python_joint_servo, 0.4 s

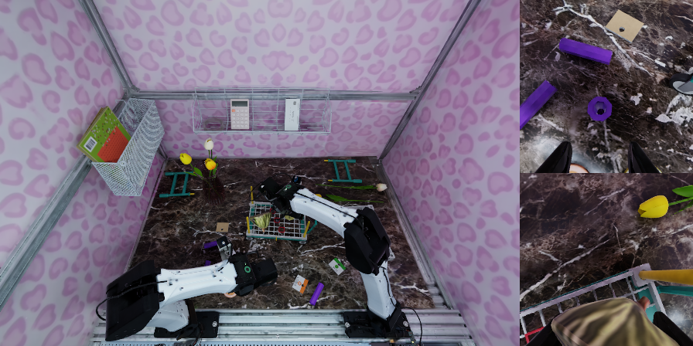R joints 43 122 100 -58 31 64, 385 -59 103, 47 -27 -84, -42 -90 6, 71. L joints -67 80 44 -58 -40 -98, 174 171 84, 56 32 -77, 49 -87 0, 46. Camera -81 59 886, 63 1 -77, 0 -100 -1
right.servo_j([0.757, 2.121, 1.752, -1.006, 0.544, 1.124])
right.gripper.move(0.071)
left.servo_j([-1.169, 1.402, 0.761, -1.018, -0.705, -1.715])
left.gripper.move(0.046)

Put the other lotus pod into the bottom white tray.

right.servo_j([0.763, 2.136, 1.753, -1.028, 0.575, 1.130])
right.gripper.move(0.061)
left.gripper.move(0.045)
